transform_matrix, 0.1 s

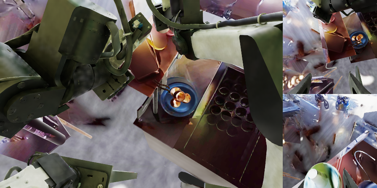R 526 60 359, 80 43 -41, 47 -88 0, 46. L 255 121 472, 63 -10 -77, -57 -73 -38, 63. Camera 53 -1 827, 36 14 -92, 17 -98 -9
right matrix: 0.366 0.470 0.803 0.526 0.194 -0.882 0.429 0.060 0.910 -0.001 -0.414 0.359; gripper: 0.046
left matrix: 0.521 -0.572 0.634 0.255 -0.679 -0.728 -0.099 0.121 0.517 -0.379 -0.767 0.472; gripper: 0.063

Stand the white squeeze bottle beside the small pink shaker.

right matrix: 0.355 0.456 0.816 0.535 0.178 -0.890 0.420 0.052 0.918 -0.004 -0.397 0.358; gripper: 0.042
left matrix: 0.417 -0.625 0.660 0.252 -0.774 -0.625 -0.103 0.101 0.477 -0.468 -0.744 0.456; gripper: 0.059
